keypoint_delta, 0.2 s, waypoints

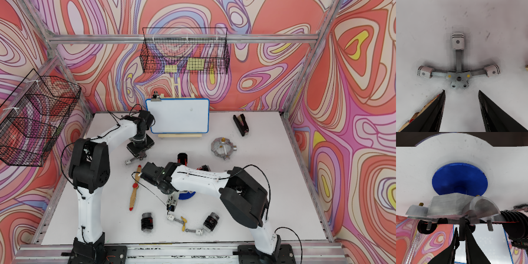R -75 783 399, 14 81 57, -97 1 23, 10. L -272 826 558, -15 98 15, 69 0 73, 55. Camera 881, 0 77 64, 100 0 0

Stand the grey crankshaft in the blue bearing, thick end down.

R500502501491498504510498499 L500500500497500497503500503
